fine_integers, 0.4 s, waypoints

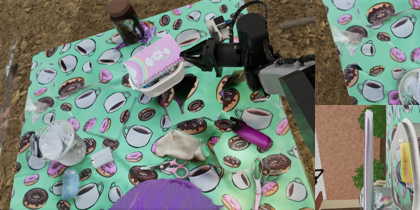R 477 9 106, 8 100 -4, -1 -4 -100, 5. L 278 449 310, 47 1 -88, -1 -100 -1, 93. Camera -1 -204 724, 45 35 -82, 17 -94 -30
47741,895,10631,-16135,658,-590,538,27806,44872,31005,-30402,124,-7541,9320

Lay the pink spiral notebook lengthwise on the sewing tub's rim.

47751,795,9355,-16308,630,-622,0,27800,44869,31005,-30403,123,-7540,9320
